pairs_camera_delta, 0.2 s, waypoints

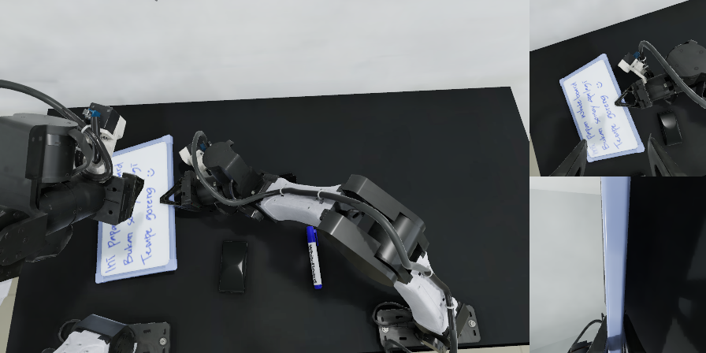R -208 50 766, -93 21 31, 36 28 89, 10. L -220 6 548, 14 -18 97, 96 25 -9, 55. Camera 807, 0 -34 -94

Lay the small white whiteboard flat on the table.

R: position x=-4 y=+11 z=-2 rotation rx=-0.6 ry=-1.0 rz=-2.9 grip=-10 | L: grip=+1
